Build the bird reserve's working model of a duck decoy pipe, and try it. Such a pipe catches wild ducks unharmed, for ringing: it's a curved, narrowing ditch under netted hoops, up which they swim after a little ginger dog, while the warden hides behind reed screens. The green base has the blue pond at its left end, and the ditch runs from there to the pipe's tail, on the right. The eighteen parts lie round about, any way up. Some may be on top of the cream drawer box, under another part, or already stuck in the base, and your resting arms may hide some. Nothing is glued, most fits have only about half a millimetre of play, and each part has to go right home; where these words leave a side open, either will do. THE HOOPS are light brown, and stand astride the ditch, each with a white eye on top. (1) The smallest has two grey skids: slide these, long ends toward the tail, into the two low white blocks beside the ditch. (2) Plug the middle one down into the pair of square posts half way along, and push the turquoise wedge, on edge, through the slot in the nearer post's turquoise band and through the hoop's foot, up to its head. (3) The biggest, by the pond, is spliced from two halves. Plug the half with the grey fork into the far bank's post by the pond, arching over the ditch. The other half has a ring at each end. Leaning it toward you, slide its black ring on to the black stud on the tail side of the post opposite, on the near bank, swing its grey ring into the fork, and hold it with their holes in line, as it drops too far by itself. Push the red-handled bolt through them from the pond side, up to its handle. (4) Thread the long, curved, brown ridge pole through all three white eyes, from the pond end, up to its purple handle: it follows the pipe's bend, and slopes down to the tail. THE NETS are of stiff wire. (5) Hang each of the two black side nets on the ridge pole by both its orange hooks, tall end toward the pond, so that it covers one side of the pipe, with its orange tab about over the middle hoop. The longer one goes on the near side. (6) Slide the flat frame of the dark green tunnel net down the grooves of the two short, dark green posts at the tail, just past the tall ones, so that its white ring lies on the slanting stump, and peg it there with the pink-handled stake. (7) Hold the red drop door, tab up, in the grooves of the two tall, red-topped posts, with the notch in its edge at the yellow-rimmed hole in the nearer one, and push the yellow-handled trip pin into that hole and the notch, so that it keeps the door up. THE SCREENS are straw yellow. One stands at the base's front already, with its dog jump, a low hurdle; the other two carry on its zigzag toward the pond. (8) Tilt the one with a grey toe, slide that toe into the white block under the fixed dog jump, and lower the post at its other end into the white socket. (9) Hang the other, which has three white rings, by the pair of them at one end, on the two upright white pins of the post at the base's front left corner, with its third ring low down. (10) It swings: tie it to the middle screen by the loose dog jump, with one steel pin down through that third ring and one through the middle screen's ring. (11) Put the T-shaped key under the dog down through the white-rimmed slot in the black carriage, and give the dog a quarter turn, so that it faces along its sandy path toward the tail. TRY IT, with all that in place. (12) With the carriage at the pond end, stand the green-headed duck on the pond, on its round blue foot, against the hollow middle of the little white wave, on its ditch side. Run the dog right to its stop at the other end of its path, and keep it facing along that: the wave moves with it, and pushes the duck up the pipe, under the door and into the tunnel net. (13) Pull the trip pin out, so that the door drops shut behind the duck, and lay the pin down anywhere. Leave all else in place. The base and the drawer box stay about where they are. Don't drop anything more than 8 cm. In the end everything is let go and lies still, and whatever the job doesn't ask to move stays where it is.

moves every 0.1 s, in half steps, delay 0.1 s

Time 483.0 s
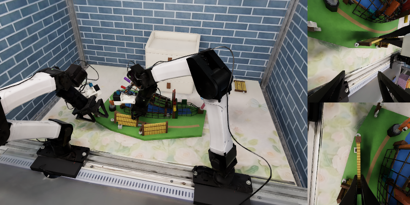C538 R477655422461592506502494600008 L447649413557582512582447477075

R503500493
R504504495
R503502499
hold
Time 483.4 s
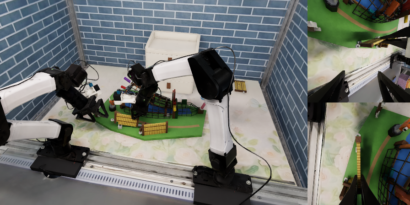C538 R477654421461592505502495600008 L447649413557582512582447477075

hold
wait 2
R503506503
R506510502
R508516501502500501494
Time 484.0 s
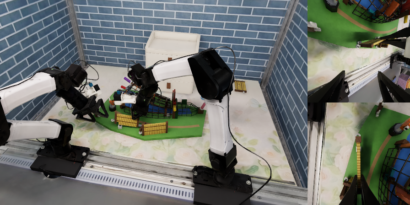C538 R478655421462592505502496600008 L447649413557582512581447477075

R506514502
R498504504
R496500505
R496500505
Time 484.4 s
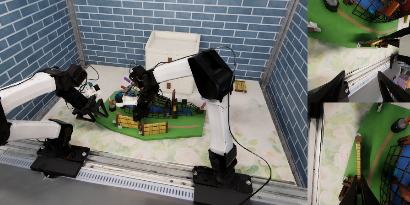C538 R479657421462592504503496600008 L447649413557582512581447477075

R496500505
R498500504
R498500504
hold
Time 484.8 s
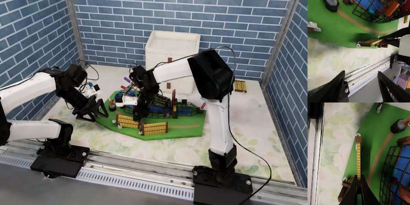C538 R479657421461592505502496600008 L447649413557582512581447477075

hold
hold
hold
hold
